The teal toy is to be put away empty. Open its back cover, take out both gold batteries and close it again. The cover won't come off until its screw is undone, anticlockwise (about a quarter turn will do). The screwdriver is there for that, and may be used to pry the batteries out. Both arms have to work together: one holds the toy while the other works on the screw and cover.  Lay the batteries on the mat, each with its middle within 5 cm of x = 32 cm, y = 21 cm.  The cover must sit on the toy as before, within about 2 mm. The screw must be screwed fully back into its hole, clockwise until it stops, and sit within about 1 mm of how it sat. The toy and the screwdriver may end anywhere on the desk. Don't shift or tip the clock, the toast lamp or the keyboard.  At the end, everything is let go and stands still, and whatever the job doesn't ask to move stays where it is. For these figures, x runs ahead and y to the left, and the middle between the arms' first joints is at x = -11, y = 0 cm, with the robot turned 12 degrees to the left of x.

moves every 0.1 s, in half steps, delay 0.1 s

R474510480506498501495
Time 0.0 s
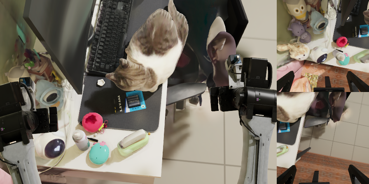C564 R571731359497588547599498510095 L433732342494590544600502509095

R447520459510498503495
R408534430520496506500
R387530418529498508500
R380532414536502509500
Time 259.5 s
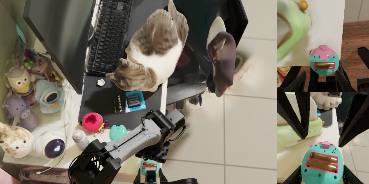C564 R515804322498532595600499502069 L515794329492599488597505477053

R509502509 L522514500502500492500
R504504505 L521516497502500492500
R501504503 L522512500502502492500
L522508500503502490500
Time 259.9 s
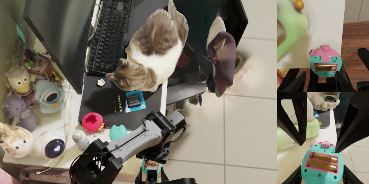C564 R517804323500530595600499500069 L516796329492599488597506478053

L521502502503502490500
L520500501503502490500
L521496502503502490500
L521496502502502492500
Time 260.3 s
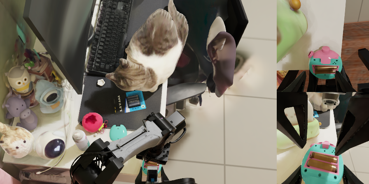C564 R517804323500530595600499500069 L516797329492599488597505477053

L517494502502502492500
L513494502501500494500
L509494505
L505494503
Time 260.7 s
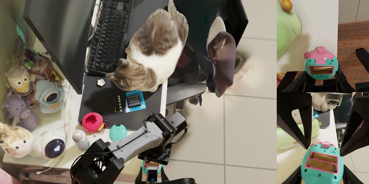C564 R517804323500530595600499500069 L518797328494599488597503477053

L503494504
L503494504
L503494504
L503494504
L503494504
L501496503
L501496503
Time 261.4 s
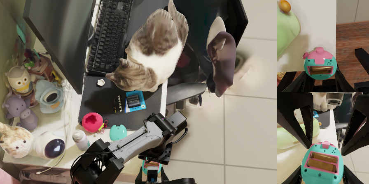C564 R517804323500530595600499500069 L518797329495599488597502477053

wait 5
L495504493
L492508489501500503500
L491512487
L489518486
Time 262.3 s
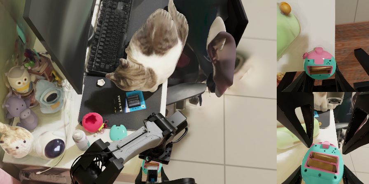C564 R517804323500530595600499500069 L519797329496599489597502477053

L491516487
L494516490
L495514493
L496516494
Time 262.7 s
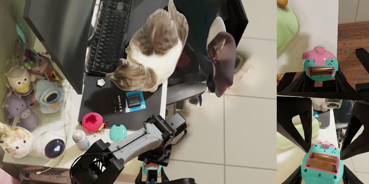C564 R517804323500530595600499500069 L518798328495599488597502477053

L495516493
L495516493
L496516491
L496514491
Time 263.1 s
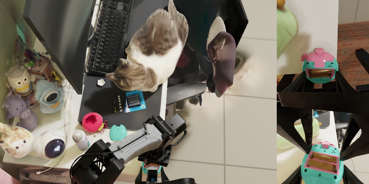C564 R517804323500530595600499500069 L518799328496599489597502477053

L495512493
L493512492
L493512492
L495508493
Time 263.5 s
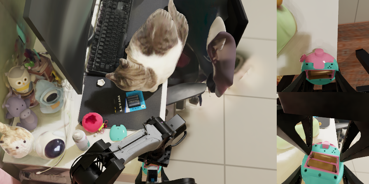C564 R517804323500530595600499500069 L518800327496599489597502477053

L497504496
L497504496
L496504498
L498504499
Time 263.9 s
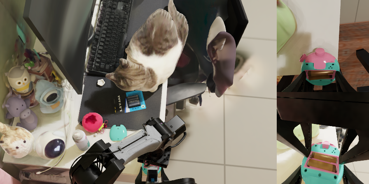C564 R517804323500530595600499500069 L518801327496599489597502477053

L496504498
L496502498
L496502498
L496502498
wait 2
L498502499499500502495
L498502499499500502495
L496502498
L494502499
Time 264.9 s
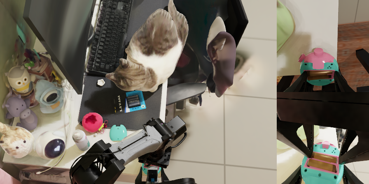C564 R517804323500530595600499500069 L518801327496599489597502477049

L494502499
L494502499
L496502500
L496502500
L496502498
L496502498
L496502498
L496502498
L496502498
L496502498
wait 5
L498502499499500502495
L500502500499500502495
L500502500499500502495
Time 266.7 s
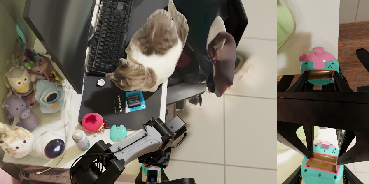C564 R517804323500530595600500500069 L518801326495599489597502477046

L502502501500500500495
L502502501500500500495
L502502501500500500495
L502502501500500500508
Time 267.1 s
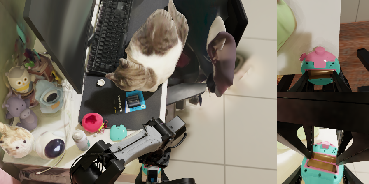C564 R517804323500530595600500500069 L518801326495599489597502477044

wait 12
L501498503
L501494503
L503490504
L503486504
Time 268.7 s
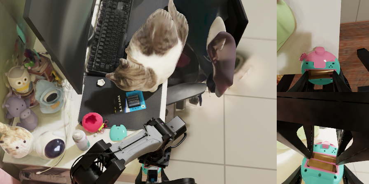C564 R517804323500530595600500500069 L518801326494599488597503477044

L502476505
L504468506
L504468506
L504470506
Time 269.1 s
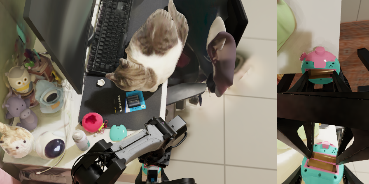C564 R517804323500530595600500500069 L517800326493599487597504477044

L505474507505502496500
L509474509505502494500
L509476509505500494500
L509476509505500494500
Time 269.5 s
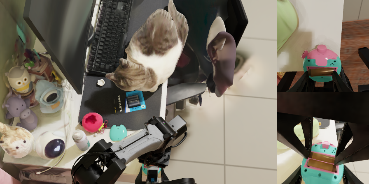C564 R517804323500530595600500500069 L517800326492599487597505477044

L512476508504500493500
L515478510505500491500
L514482507505500491500
L509486505504500493500
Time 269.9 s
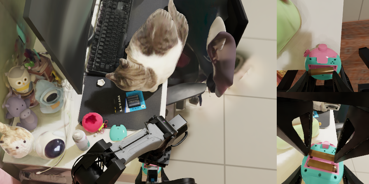C564 R517804323500530595600500500069 L517798326491599487597506477044

L508490502504500493500
L506494501
L504500500
L504504500
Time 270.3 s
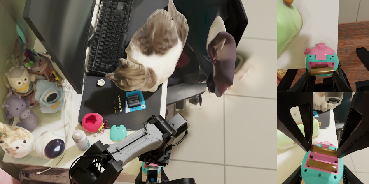C564 R517804323500530595600500500069 L518796327494599489597504477044

L503506499
L501506498
L499506497
L497506496
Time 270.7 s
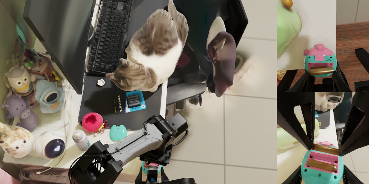C564 R517804323500530595600500500069 L518796328495599490597503477044

L497504496
L496504498
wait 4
L491478509496494500500
L484456519493488496500
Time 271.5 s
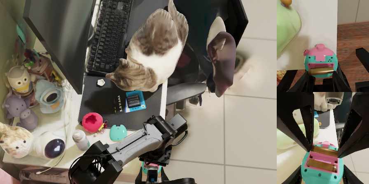C564 R517804323500530595600500500069 L518797327494599489597503477044

L467422530498480495500
L457394536505476494500
L444382534519478494500
L439384536529478497500
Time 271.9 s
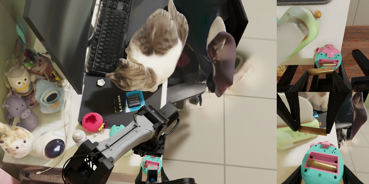C564 R517804323500530595600500500069 L513788333499599489599500487044

L434424545530482499500
L432464559529486504500
L436494564526490506500
L440508570526494506500
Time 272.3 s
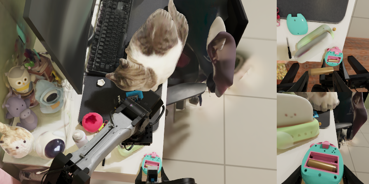C564 R517804323500530595600500500069 L503775340503600503600497498044

L447504578530496502500
L449496582533498501500
L450500585535494502500
L453506588537490503500
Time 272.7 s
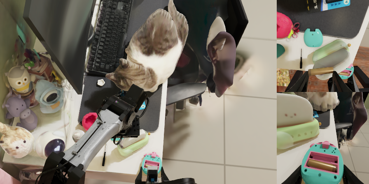C564 R517804323500530595600500500069 L493778348500599512600499503044

L461510577531490505500
L462516579531484505500
L462520584533480506500
L468520571529480506500
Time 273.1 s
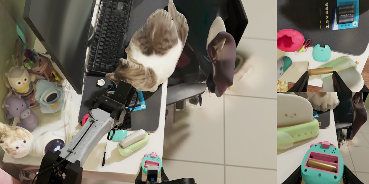C564 R517804323500530595600500500069 L486781358498597523599500510044

L465526574529476506500
L462534579529474506500
L465534572525476504500
L464538576530478506500
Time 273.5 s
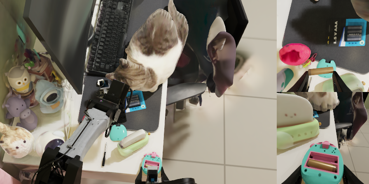C564 R517804323500530595600500500069 L480785366493594533598500520044

L464536583538480508500
L473528571534484508500
L470530577534488508500
L471528584536492509500
